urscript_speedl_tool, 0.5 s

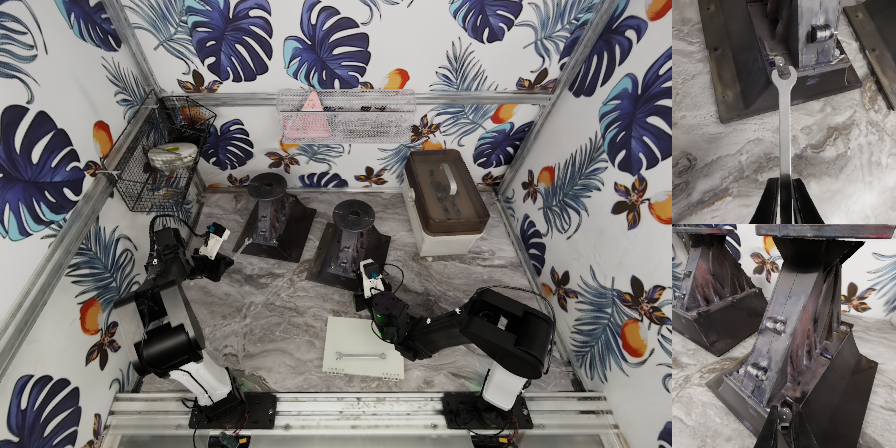R 72 777 445, -34 21 92, 94 -1 35, 10. L -308 798 499, 42 71 57, 87 -14 -47, 8. Camera 893, 1 78 63, 100 -1 0

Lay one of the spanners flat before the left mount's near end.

speedl(in_tool([0.002, -0.005, 0.036, 0.01, 0.01, 0.01]), a=5) # right
rq_move(255) # right
speedl(in_tool([0.000, 0.000, 0.000, 0.00, 0.00, 0.00]), a=5) # left
rq_move(255) # left
